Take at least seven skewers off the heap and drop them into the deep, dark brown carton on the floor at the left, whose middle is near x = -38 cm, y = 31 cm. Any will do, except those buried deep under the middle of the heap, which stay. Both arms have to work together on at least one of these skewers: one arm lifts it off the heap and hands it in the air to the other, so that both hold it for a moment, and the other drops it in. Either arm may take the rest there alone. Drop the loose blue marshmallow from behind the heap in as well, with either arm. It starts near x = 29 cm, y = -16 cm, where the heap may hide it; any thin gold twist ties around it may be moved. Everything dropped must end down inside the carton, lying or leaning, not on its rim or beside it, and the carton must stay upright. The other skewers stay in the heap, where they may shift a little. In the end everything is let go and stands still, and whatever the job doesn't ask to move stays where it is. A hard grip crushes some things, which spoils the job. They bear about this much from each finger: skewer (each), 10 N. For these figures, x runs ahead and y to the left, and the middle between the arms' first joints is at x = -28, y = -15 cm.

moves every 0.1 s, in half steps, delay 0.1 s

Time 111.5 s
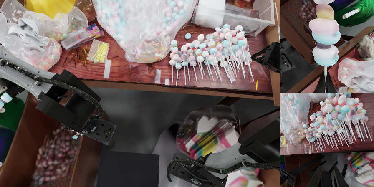C569 R598643338473582551588542478022 L397659315469595498429478567003

L507492502506498500500
L507492502506498500500
L504492501
L503494501
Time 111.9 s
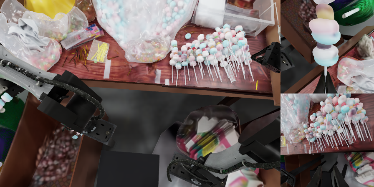C569 R598643338473582551588542478022 L397659315469595500428477566003

hold
hold
L498498501
L498498501
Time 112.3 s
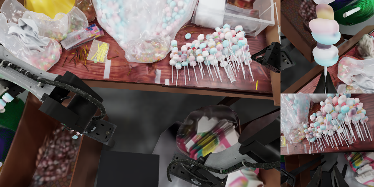C569 R598643338473582551588542478022 L398658315470595501428477565003

L498498501
L498498501
L498498501
L498498501
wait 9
L498498501501500502519
L498498501501500502519
L498498501501500502511
hold
